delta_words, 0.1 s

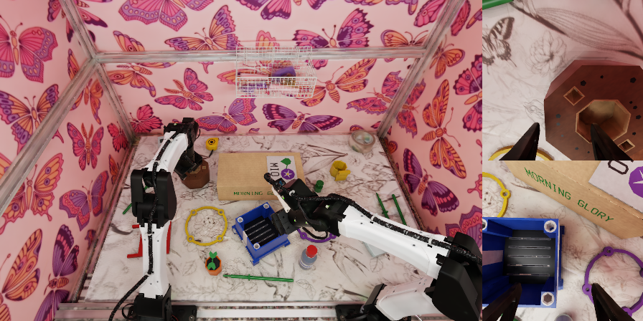R 125 745 386, -26 86 44, 87 1 50, 75. L -216 804 602, -13 99 10, 64 1 77, 52. Camera 880, -1 77 64, 100 1 0

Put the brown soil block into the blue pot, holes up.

R right 52 up 7 near 14 tipnear 8 cw 1 tipright 4 open 1 L left 5 down 13 away 5 tipaway 2 open 1
